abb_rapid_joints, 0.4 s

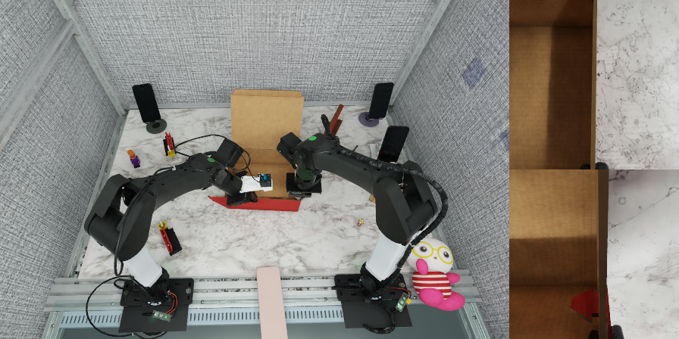R joints 35 101 76 -65 -1 39, 258 -122 79, -2 -1 -100, -8 -100 1, 5. L joints -35 97 62 -33 31 53, 253 24 85, -3 -60 -80, -100 7 -2, 2. Camera -144 30 856, 55 -1 -84, -2 -100 0
T_ROB_R: MoveAbsJ [35.0,101.4,76.1,-65.2,-0.8,39.4], vmax, fine, tool0;
T_ROB_R: g_MoveTo 5.1;
T_ROB_L: MoveAbsJ [-35.0,96.6,61.8,-33.2,30.5,53.5], vmax, fine, tool0;
T_ROB_L: g_MoveTo 2.4;

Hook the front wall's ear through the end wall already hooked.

T_ROB_R: MoveAbsJ [34.9,101.6,77.5,-65.6,-0.3,39.5], vmax, fine, tool0;
T_ROB_R: g_MoveTo 0.0;
T_ROB_L: MoveAbsJ [-35.3,96.8,61.7,-35.0,30.2,53.7], vmax, fine, tool0;
T_ROB_L: g_MoveTo 0.0;
